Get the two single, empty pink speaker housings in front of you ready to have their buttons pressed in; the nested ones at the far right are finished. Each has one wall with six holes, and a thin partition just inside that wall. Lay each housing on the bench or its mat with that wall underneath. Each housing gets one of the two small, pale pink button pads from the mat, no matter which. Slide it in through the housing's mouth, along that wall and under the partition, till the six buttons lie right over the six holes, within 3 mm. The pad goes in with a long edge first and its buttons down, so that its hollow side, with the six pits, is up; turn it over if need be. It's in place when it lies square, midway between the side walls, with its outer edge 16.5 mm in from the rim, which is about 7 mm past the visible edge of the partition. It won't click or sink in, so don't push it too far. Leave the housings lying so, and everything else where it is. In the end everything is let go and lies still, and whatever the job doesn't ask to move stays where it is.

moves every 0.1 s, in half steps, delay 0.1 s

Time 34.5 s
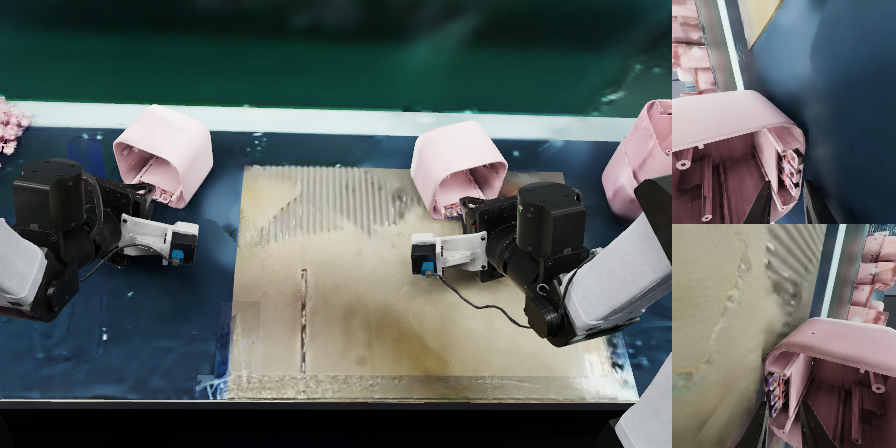C557 R547679368474552582483414549025 L444681372533552579480585452025

R500502500
R500500502 L502498504
R500498504
R498496506
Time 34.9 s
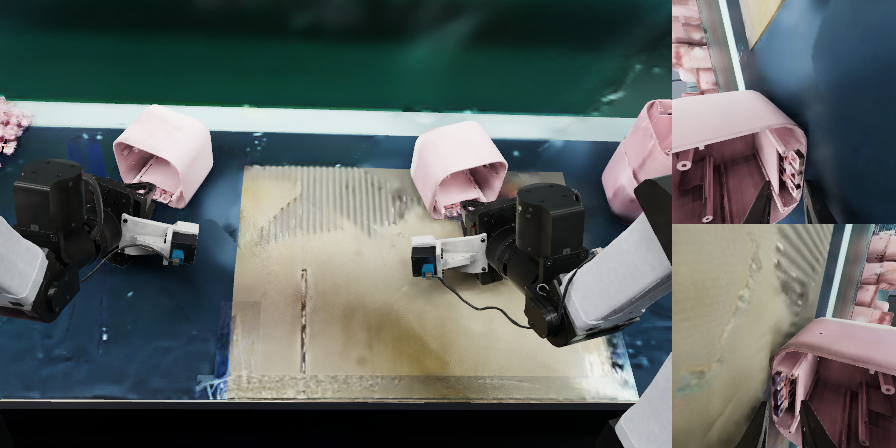C557 R547680367474553581483415550025 L444681372533551579480586452025

R498496508 L502500504
R497496510 L502498506
R497498510 L504498506
R497502510 L505498510
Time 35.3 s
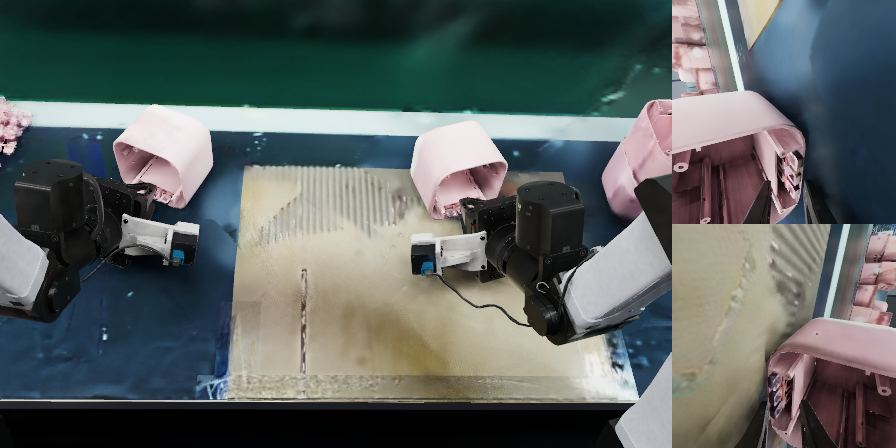C557 R547680368474552581483415550025 L444681372533551579480586452025

R495504510 L505500510
R495504514 L505502512500502500500
R495502514502500500500 L503502512
R497502512 L503500510
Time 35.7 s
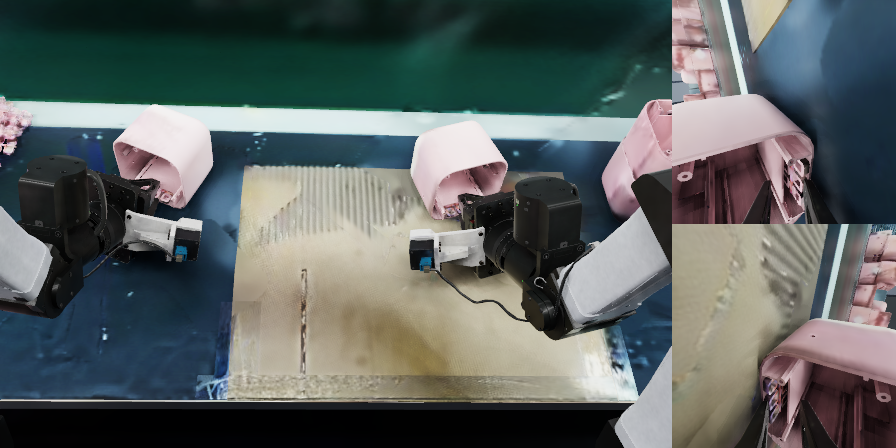C557 R547680370474552581483415549025 L445681374534551579480586453025

R498502508 L504500508
R498498508 L502502504
R498498506 L500504502
R498500504 L500506500
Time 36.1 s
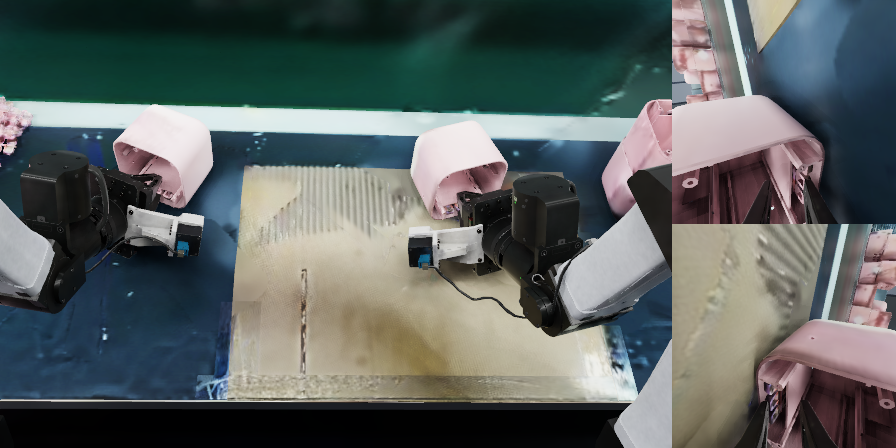C557 R547680371474552581483415549025 L445680375534550580480587454025

L500506500
L500506498
R498498504 L500506498
L498506496
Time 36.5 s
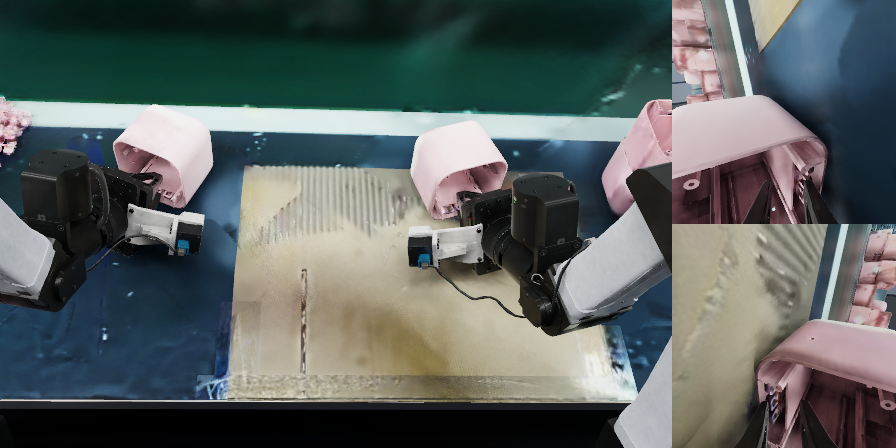C557 R547680371474552581483415549025 L445680376534550580480587454025

L498506496
L498506496
L498506496
L498506496
L498504498
hold
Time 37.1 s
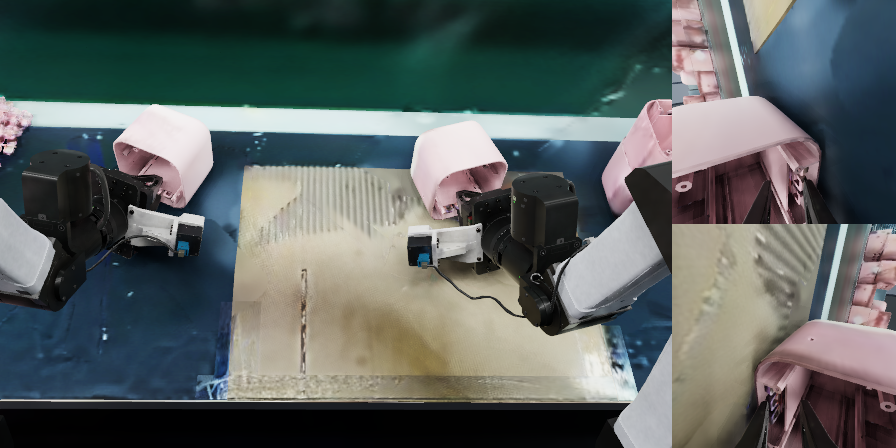C557 R546680371474552582483415549025 L445681375534551579480586453025

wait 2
R500500506 L502500504
R497502510 L506500508
R497502514 L507500512
R497500512 L509500515502502500500
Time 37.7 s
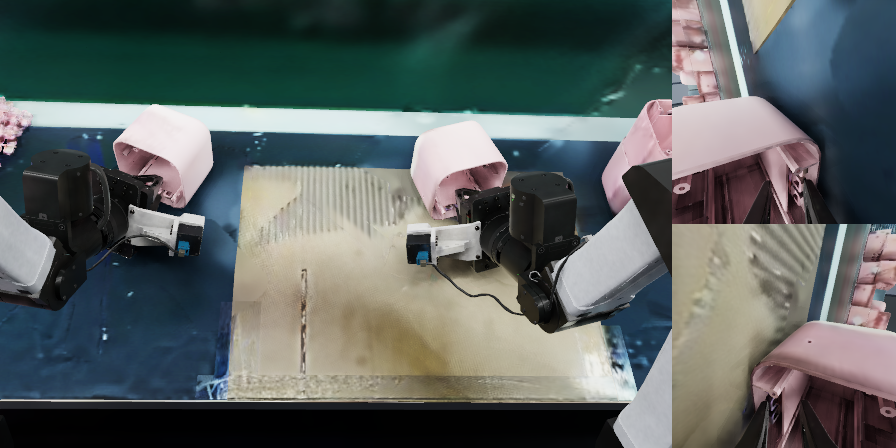C557 R546680372474552582483414549025 L446681376535551579480586453025

R498500508 L505500512
R500500504500500500500 L504498508
R500504500 L502498504
R500506498 L502498504
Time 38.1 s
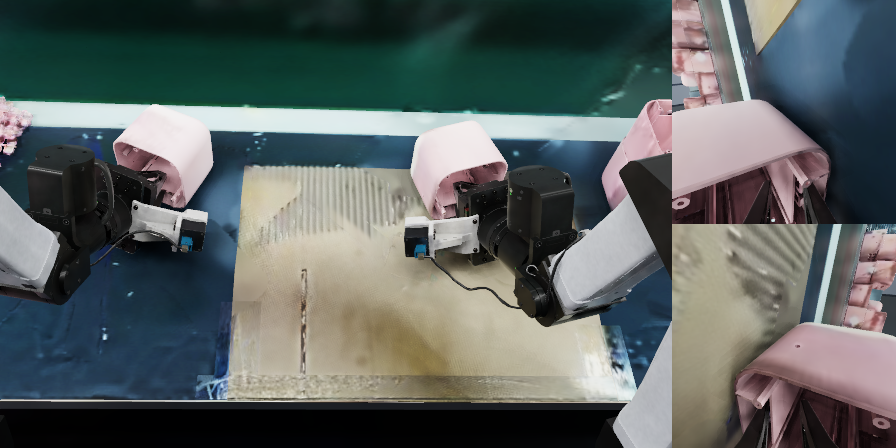C557 R546679374474550582483414547025 L446681377535551579479586453025

R500506498 L502498502
R502506498
R502506496
R502506496
R502506498
R502506496
R502506498
R502506496
R502506496
R502506496
R502506498
R502498492500500500500 L498492498504500498500
R503490488 L498484494
R508478474504500502500 L491476481506498498500
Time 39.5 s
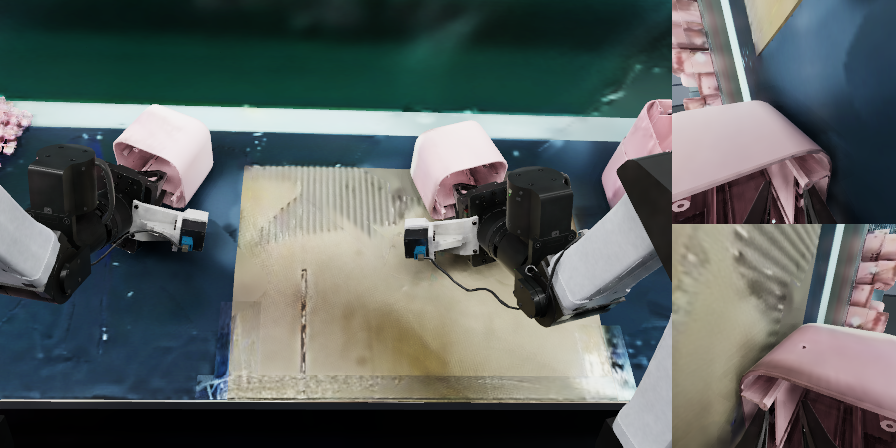C557 R546680374474551582483414548025 L446681377535551579479586453025

R512470463506500502500 L486470469506496498500
R515462453508500502512 L479462457508496498511
R512456459512500505512 L476458459510494497511
R510456467512500505506 L478464465510494499506
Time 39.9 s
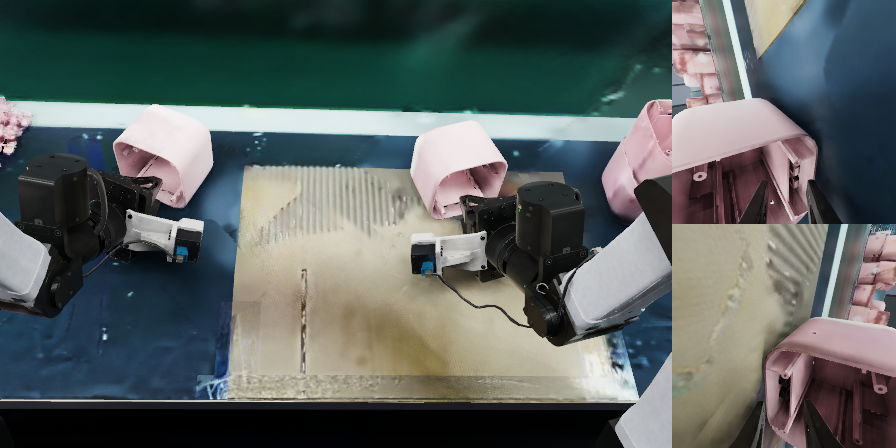C557 R547679367474552582483414549033 L446679372535551579479586454032

R508460474512500505516 L478468471508494498517
R505462480512500505516 L479470479510494499517
R505466484512500505508 L479472483508494498509
R505470486510500503500 L479478483508494498500
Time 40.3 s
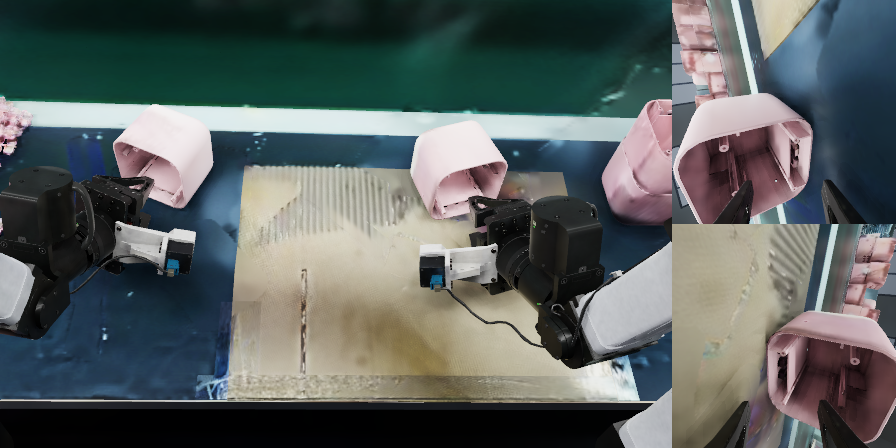C557 R549676362474549583483413546052 L444676367535549580480587456051

R503470488510500503500 L481478485508494498500
R503468488512500505507 L481480483506494498507
R503470486510500505507 L483476485508494498507
R503474490510500503500 L483478489508494498500
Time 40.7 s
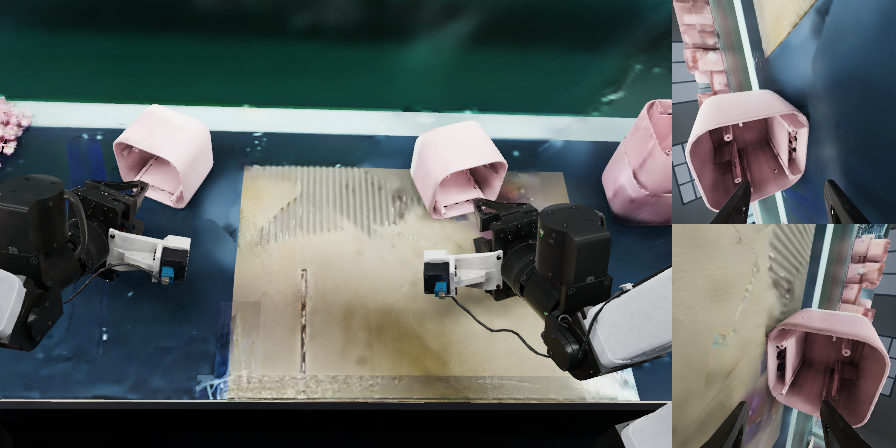C557 R550674360474548584484412545057 L443674364534547581480588457056

R500472496510500503500 L484486491504494498500
R500476500508500502500 L484490495504494498500
R500478500508500502500 L486490497504496498500
R500480502508500502500 L486490497504496498500
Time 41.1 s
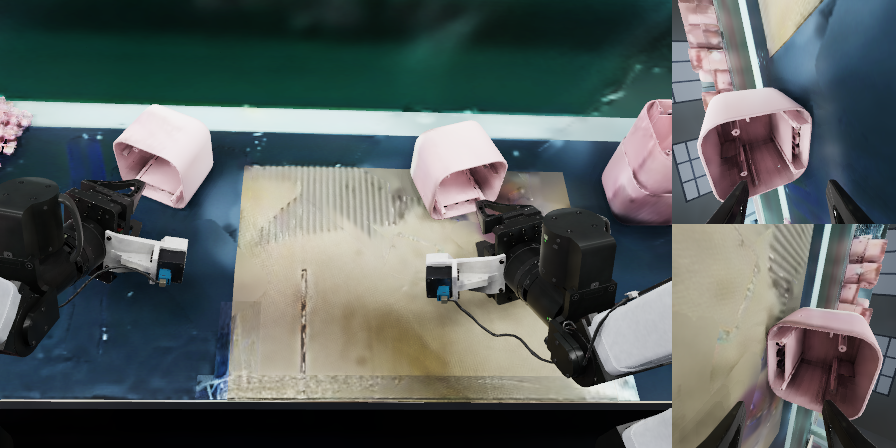C557 R550673359473547584484412544058 L443673364534547582481589458057

R500480500508500502500 L488490497
R500482502506500502500 L494490498
R500484502506500502500 L498490502
R500492502 L498492502
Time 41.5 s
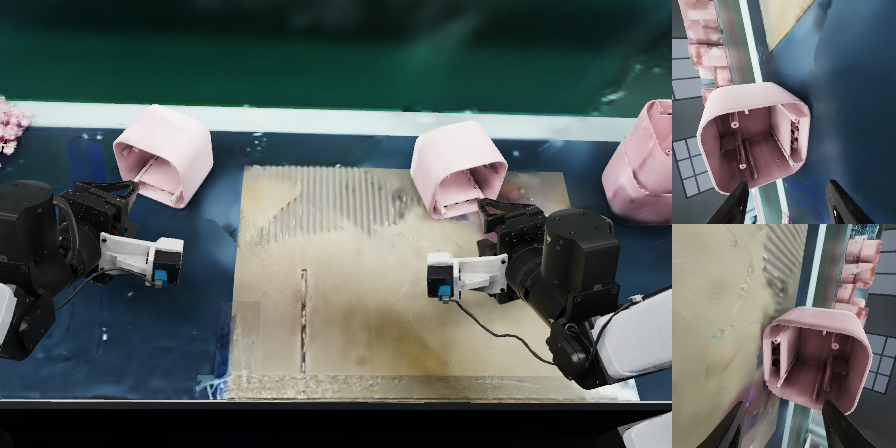C557 R550671358473545585484411542058 L441673363533546582481589458057

R500498502 L498494502
hold
hold
hold
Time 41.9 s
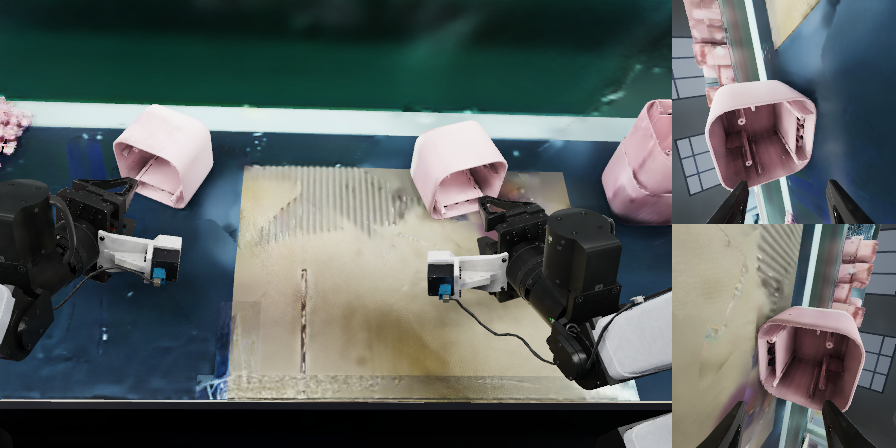C557 R550671359473544586485410542058 L441672363533545583482590459057

hold
hold
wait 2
R528502506
R557502513
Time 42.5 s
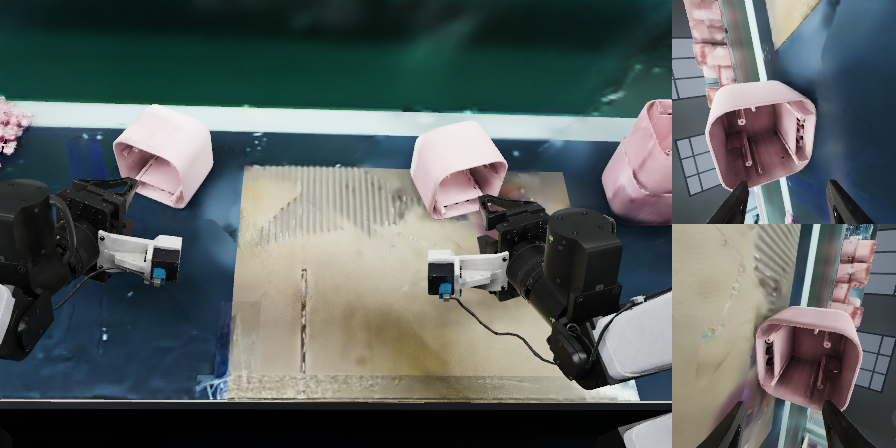C557 R550670359473544586485410541058 L441672363533544583482590459057

R551502511
R542502508498494500500
R532502508498488500500
R539502512498490500500
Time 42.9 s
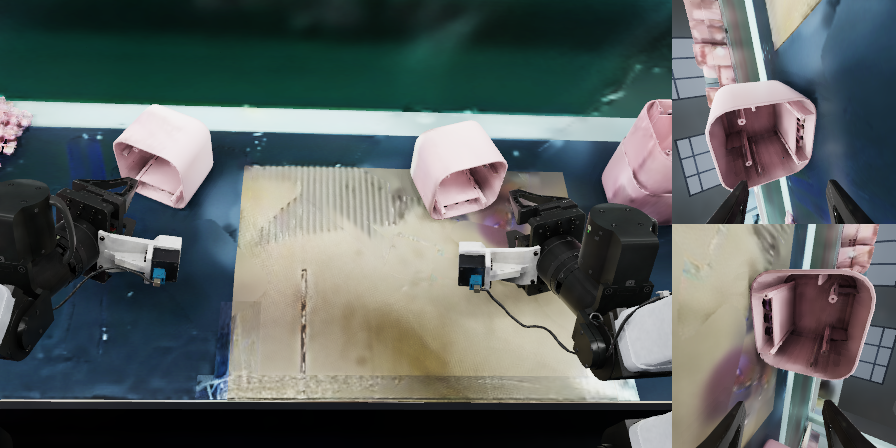C557 R561670361476543587488410541058 L441672363533544583482590459057

R521502509498490498500
R510504505498488498500
R510506503496490500500
R518506505496494500500
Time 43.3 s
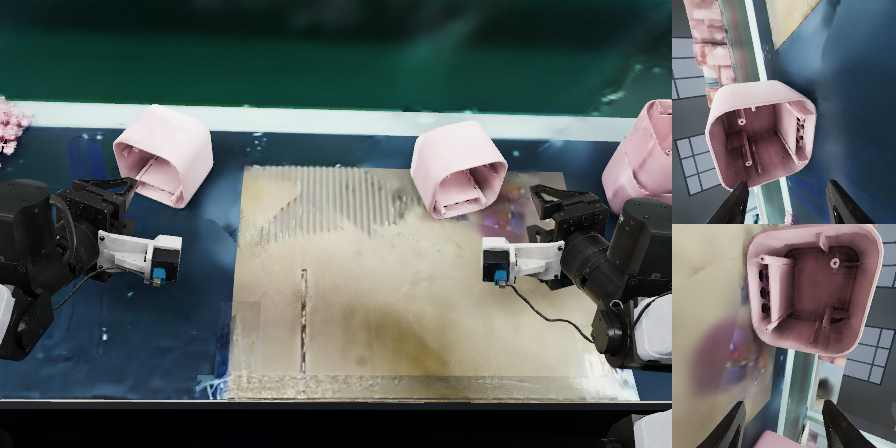C557 R567670363475542587487409540058 L441672363533544583482590459057

R516504507496494500500
R510506505496494500500
R506506502496494500500
R506508502494494500500
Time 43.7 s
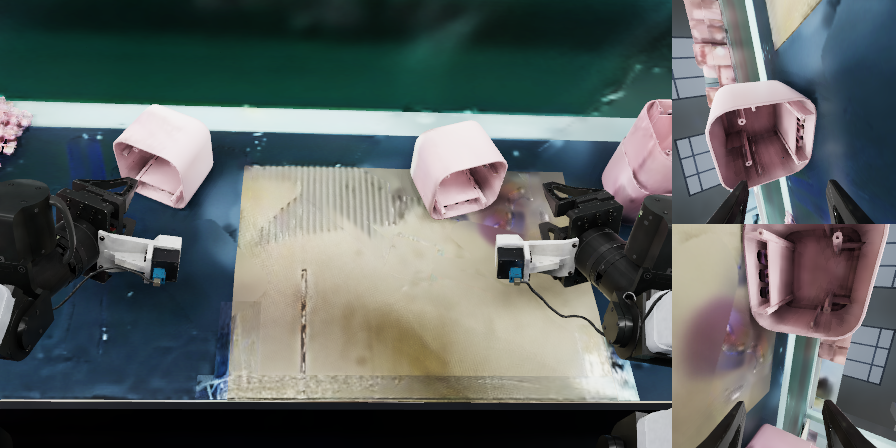C557 R571669364475542587487409540058 L441672363533544583482590459057

R508506504496496500500
R512506505
R506508502496496502500
R502506502496496502500
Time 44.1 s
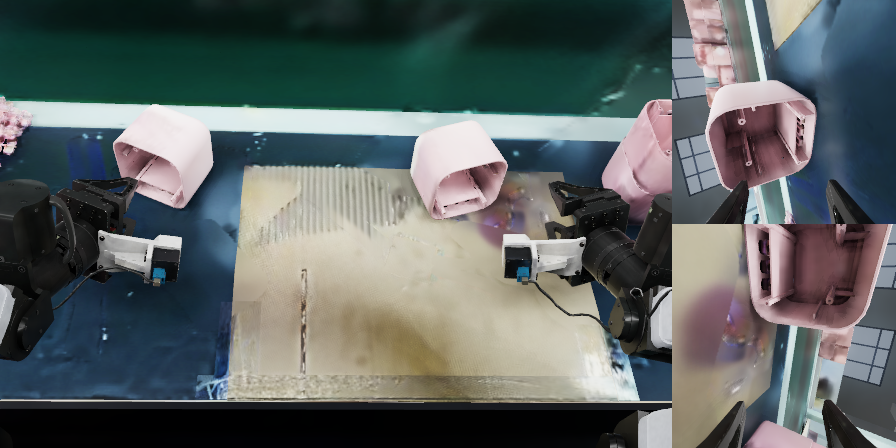C557 R573670364474542587486409540058 L441672363533544583482590459057

R496504502
R496504502
R496506502
R498506502
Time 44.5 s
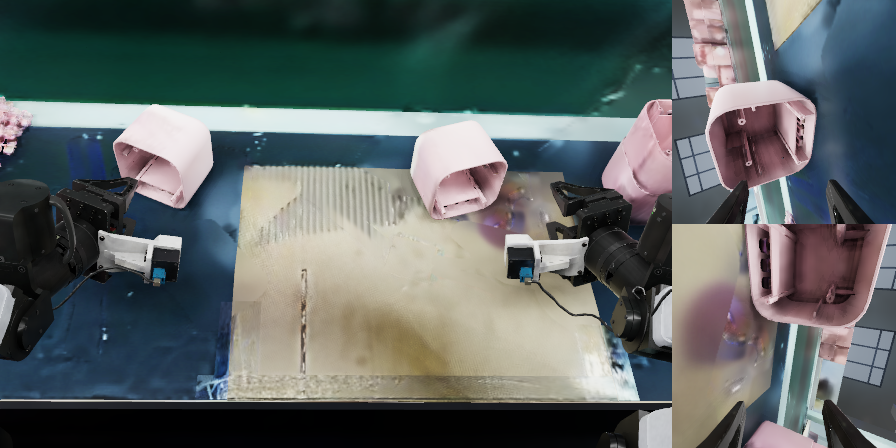C557 R573670364473542587486409540058 L441672363533545583482590459057

R498504502
R498504500
hold
hold
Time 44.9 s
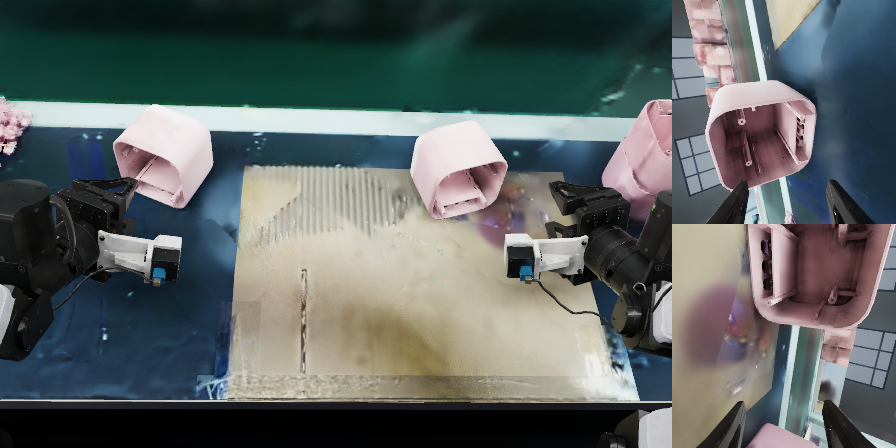C557 R573670364473544586486410541058 L441672363533545583482590459057

hold
hold
hold
L507512518496500502495
L514522535494502502495
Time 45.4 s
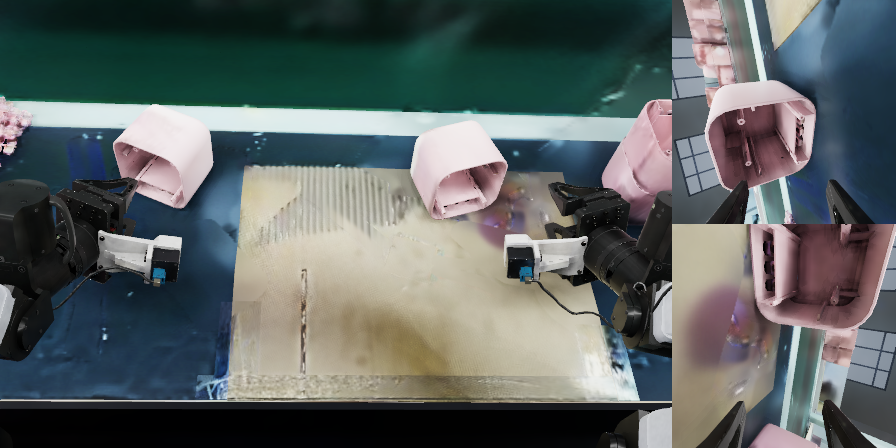C557 R573670364472544585486410542058 L441672363533545583482589459057

L519530549494502502492
L519524551496502502492
L518512539500502500492
L518504533502502500492
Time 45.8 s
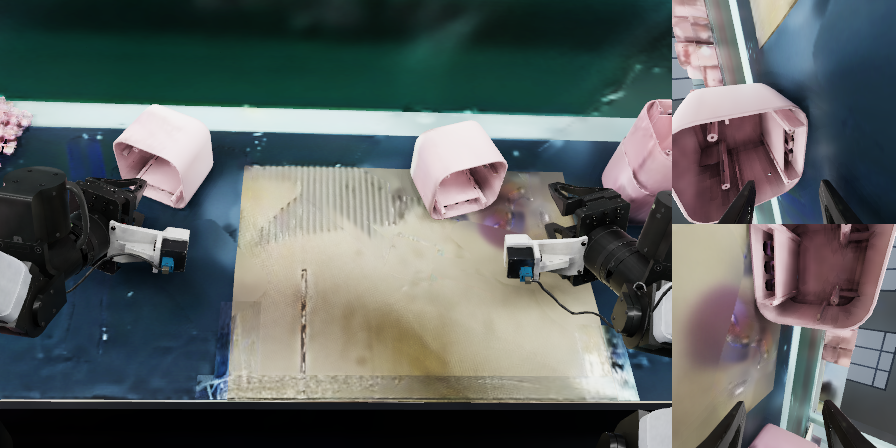C557 R573670364472544585486410542058 L442677369533550580481587454046

L516506529500502500492
L516506527502502500492
L515506525500502502492
L515510521500502502492
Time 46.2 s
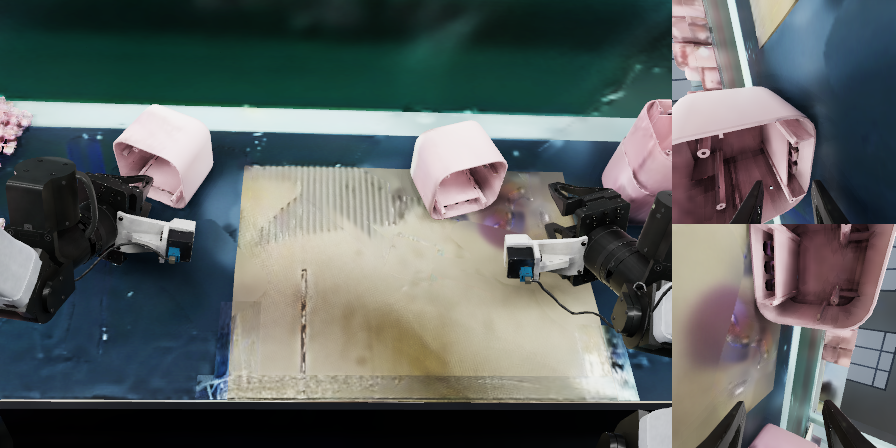C557 R573670364472544585486410542058 L443679372534550580481586453035

L515506523500502502492
L513510521500502502494
L513510519
L511508517
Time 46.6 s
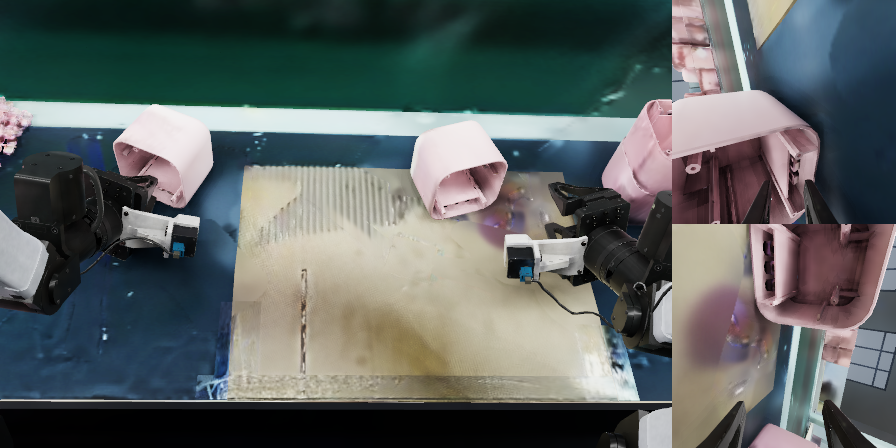C557 R573670364472544585486410542058 L444680374534551579481586453025

L511504515
L511500513
L509500511
L509500511
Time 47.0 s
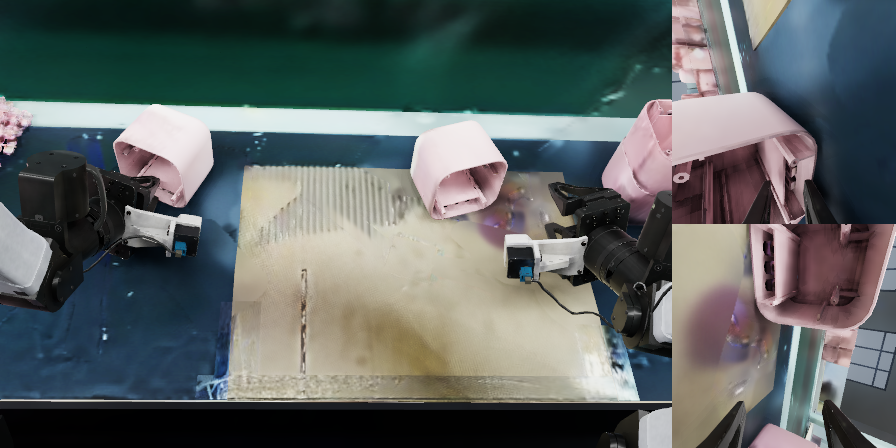C557 R573670364472544585486410542058 L445681375534551579481586452025

L507500510
L507500510
L506500508
L502500504
hold
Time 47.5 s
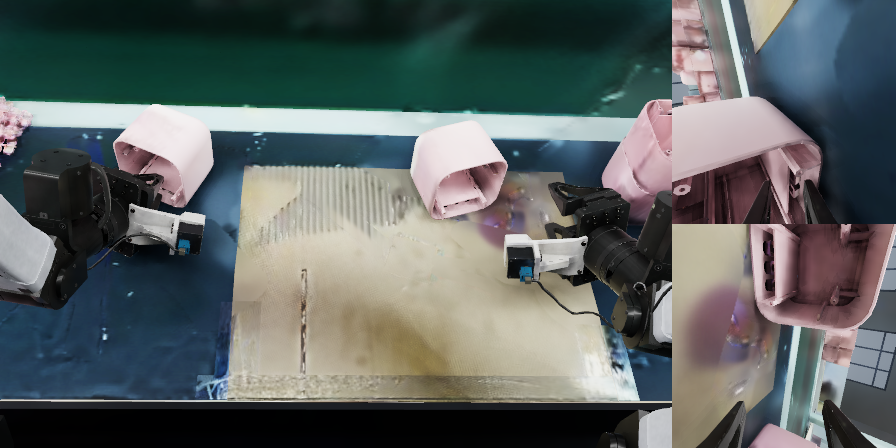C557 R573670364472544586486410542058 L446681376535551579480586453025

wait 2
L502500504
L504500508
L504498508
L504500508500502500500
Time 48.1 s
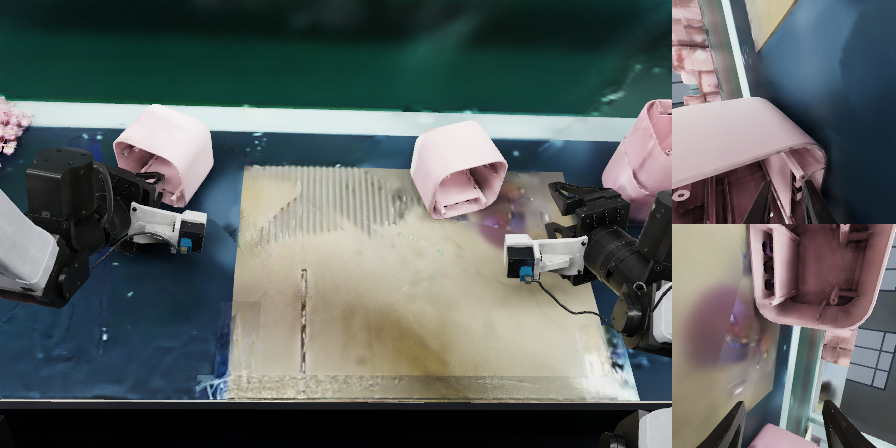C557 R573670364473544586486410542058 L446681377534551579480586454025

L504500504
L504500504
hold
hold
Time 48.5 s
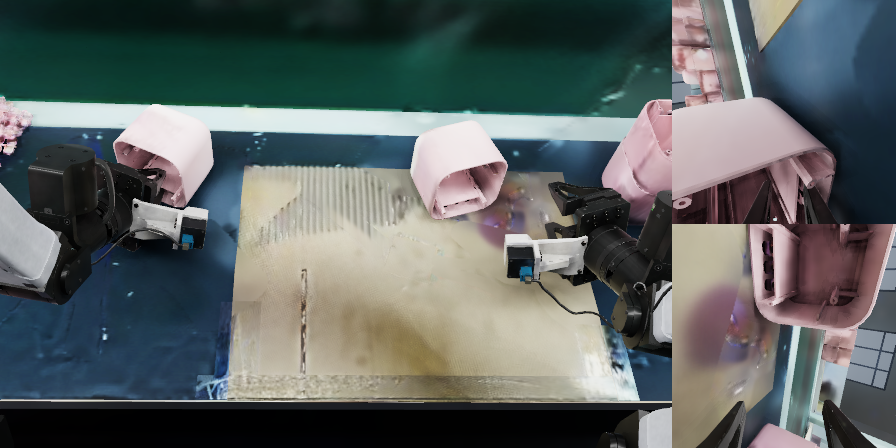C557 R573670364473544586486410542058 L446681378534550580480587454025

L504502498
L504504498
L502502498
hold
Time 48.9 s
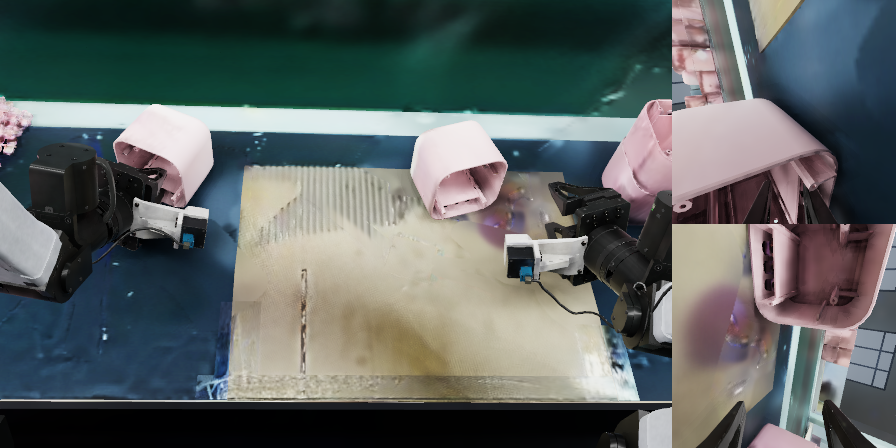C557 R573670364473544586486410542058 L446681378534550579480586454025

hold
hold
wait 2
L500492496504502498500
L498484492
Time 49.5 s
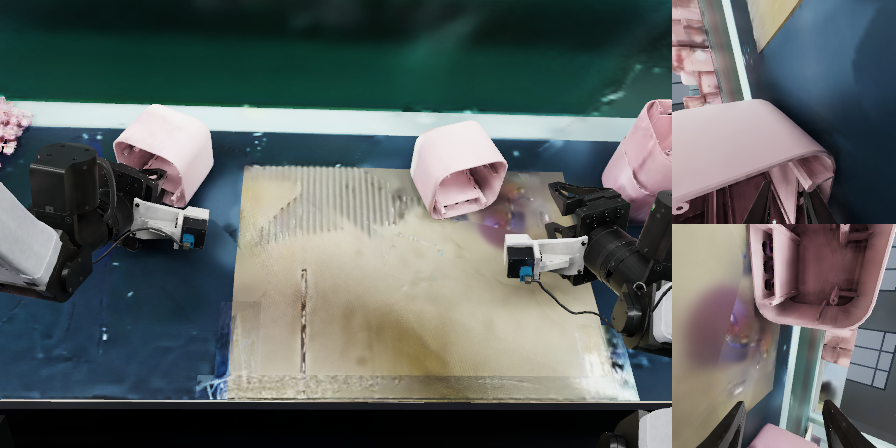C557 R573670364473544586486410542058 L446681378534551579480586453025

L491476477506500498500
L484470465506498498500
L481462455508496498511
L478462459510496499511
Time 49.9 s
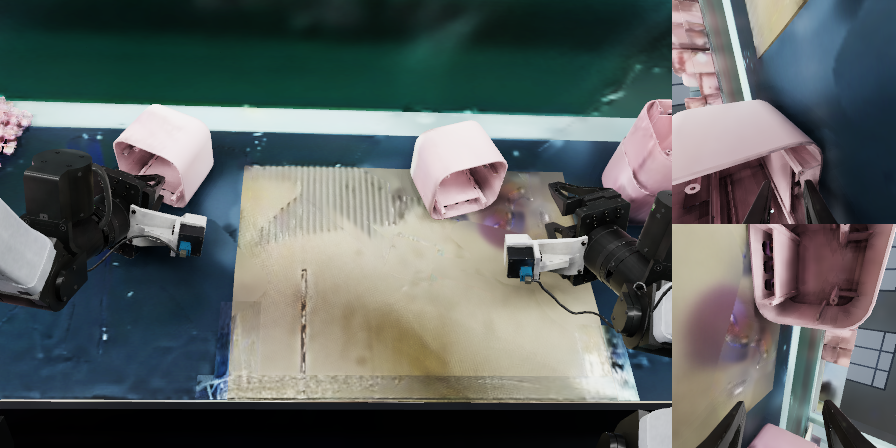C557 R573670364473544586486410542058 L446679373535550579480586454029

L476468463508496498506
L478474469508496498517
L481474475508496498517
L487476479508496500509
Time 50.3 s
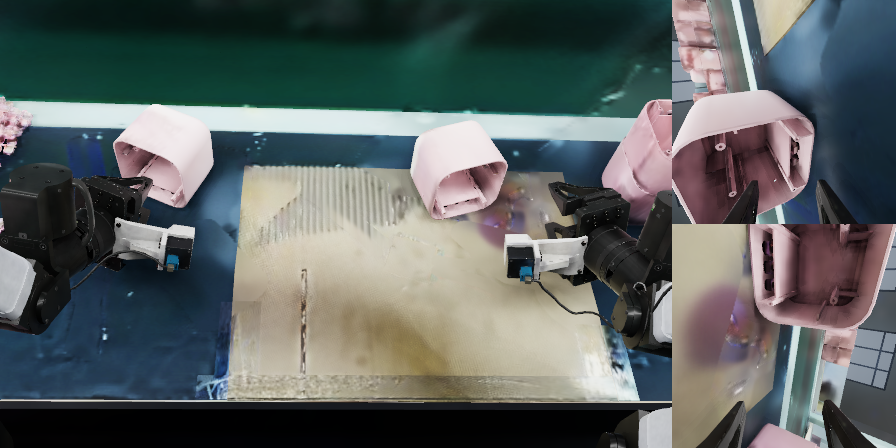C557 R573670364473544586486410542058 L444676368534549580481587455047

L487478481508496500500
L487482483508496500500
L485486483506496500507
L485484483506496500507
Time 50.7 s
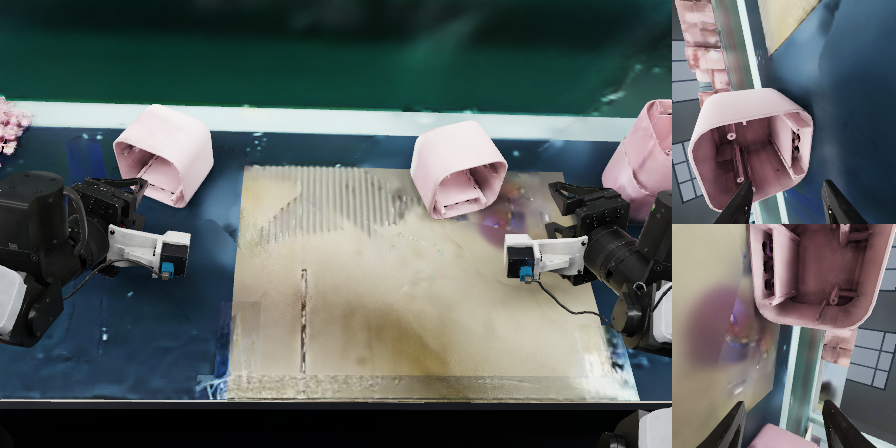C557 R573670364473544586486410542058 L443674365534548581481588456053

L485480489508496500500
L488484491506496500500
L488492493
L490496493
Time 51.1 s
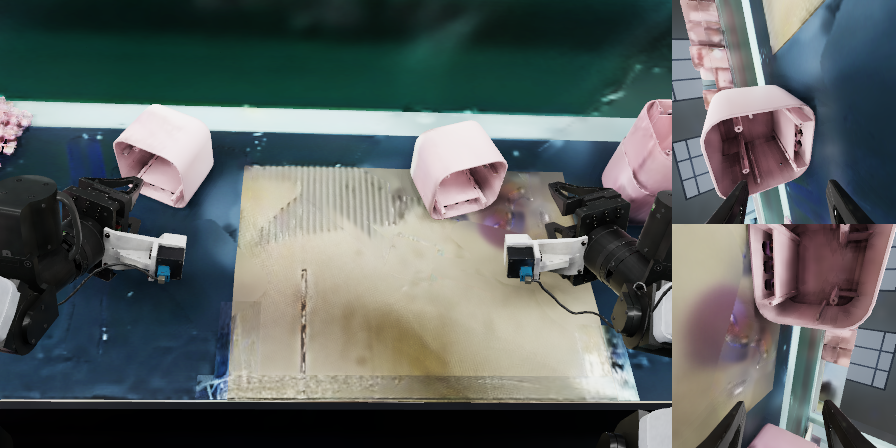C557 R573670364473544586486410542058 L442672364534546582482589458057

L490496493
L490496495
L492494498
L494494502
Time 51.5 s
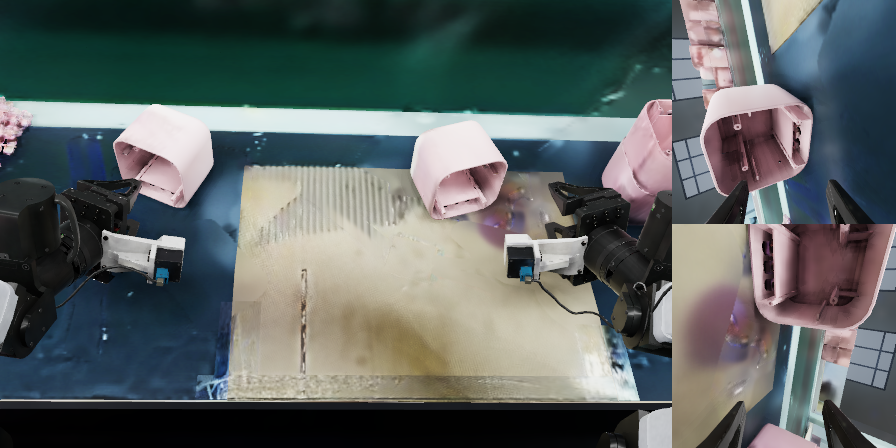C557 R573670364473544586486410542058 L442672363533546582482589458057

L496496502
L496498502
hold
hold
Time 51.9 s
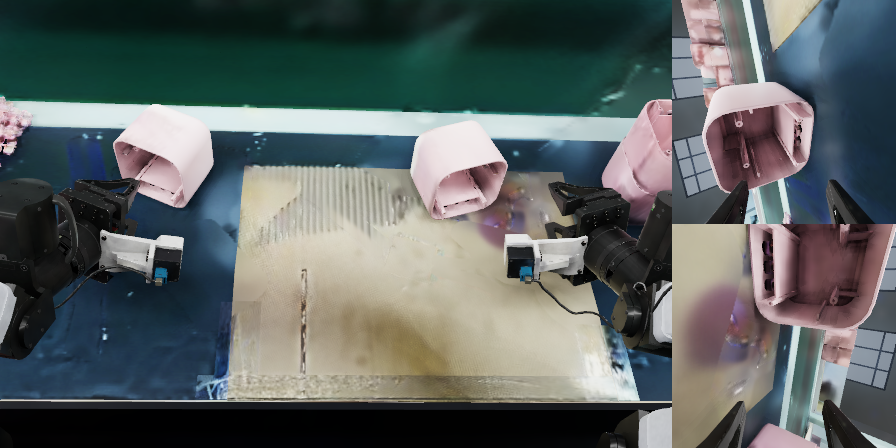C557 R573670364473544586486410542058 L441672363533546583482589458057

hold
hold
hold
hold
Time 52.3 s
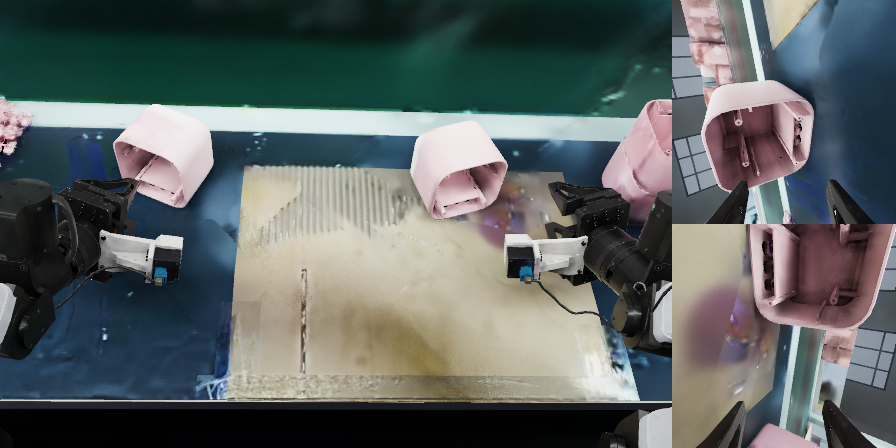C557 R573670364473544586486410542058 L441672363532546583482589458057

hold
hold
hold
hold
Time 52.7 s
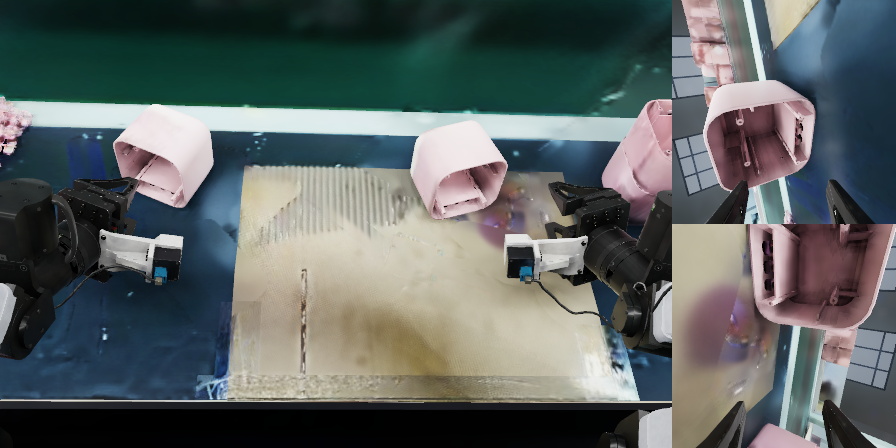C557 R573670364473544586486410542058 L441672364532545583482589459057

hold
hold
hold
hold
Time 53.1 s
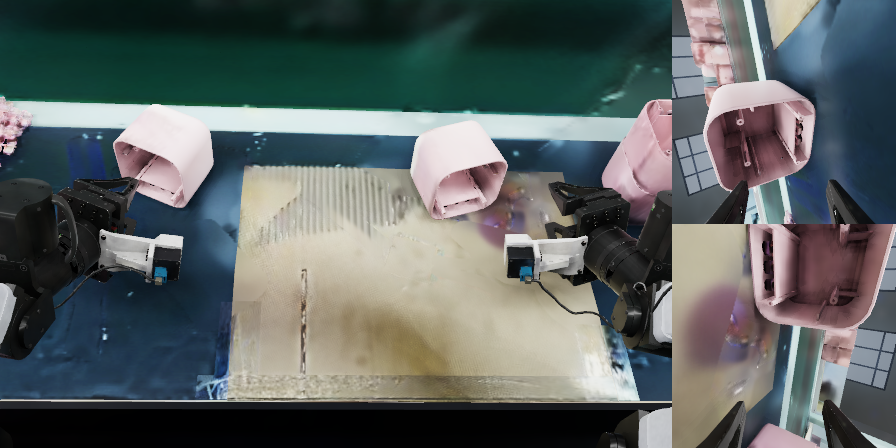C557 R573670364473544586486410542058 L441672364532545583482589459057

hold
hold
hold
hold
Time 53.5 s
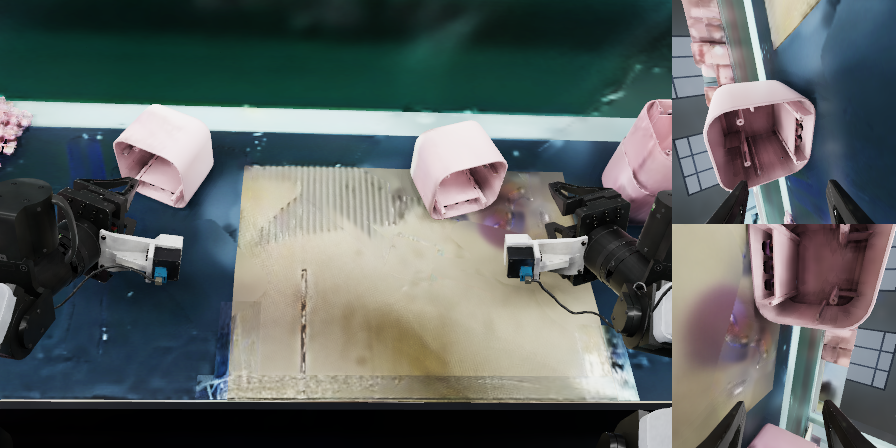C557 R573670364473544586486410542058 L441672364532545583482589459057

done
